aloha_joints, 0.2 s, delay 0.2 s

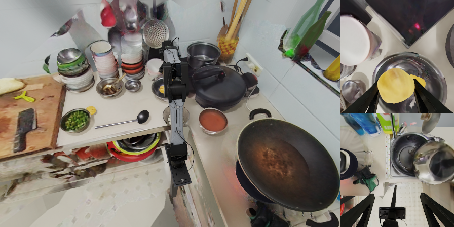R joints -12 78 98 -84 -6 -12, 276 -320 303, 45 2 -89, 2 -100 -1, 92. L joints 82 122 108 -52 5 35, 84 786 125, 13 40 -91, 74 -65 -18, 64. Camera -111 1 778, 15 60 -79, 97 -24 1
[1.431, 2.134, 1.891, -0.901, 0.079, 0.606, 0.70, -0.210, 1.357, 1.703, -1.468, -0.110, -0.205, 1.00]

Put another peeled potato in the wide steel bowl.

[1.413, 2.242, 1.765, -0.752, 0.075, 0.586, 0.30, -0.210, 1.357, 1.703, -1.468, -0.110, -0.205, 1.00]
